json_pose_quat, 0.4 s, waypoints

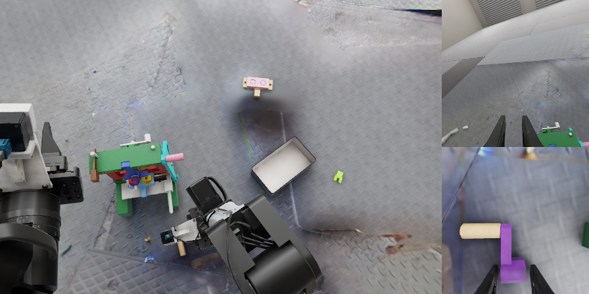R 264 -18 17, 4 40 -91, 100 0 5, 36. L 380 115 525, 98 -2 -20, -9 -94 -32, 20. Camera 165 -64 875, 34 -10 -93, -29 -96 0
{"right": {"position": [0.264, -0.018, 0.017], "rotation": [0.130, -0.687, -0.696, -0.162], "gripper": 0.036}, "left": {"position": [0.380, 0.115, 0.525], "rotation": [0.097, -0.763, 0.139, -0.624], "gripper": 0.020}}

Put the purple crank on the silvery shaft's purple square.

{"right": {"position": [0.262, -0.016, 0.017], "rotation": [0.136, -0.684, -0.697, -0.168]}, "left": {"position": [0.380, 0.115, 0.524], "rotation": [0.097, -0.763, 0.139, -0.623], "gripper": 0.021}}
